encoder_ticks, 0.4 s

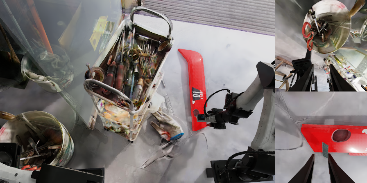R joints -17 154 48 17 -16 -104, 251 -325 43, 9 27 -96, 100 -6 8, 33. L joints 74 61 44 -69 11 -13, 77 447 396, 21 2 -98, 98 -5 21, 39. Camera 0 106 1044, 41 -6 -91, -6 -100 4
1857,3804,2591,2246,1863,869,33,2891,2744,2552,1268,2177,1894,39

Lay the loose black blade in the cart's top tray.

1865,3807,2603,2253,1869,871,34,2558,2589,2717,1060,2188,1832,40
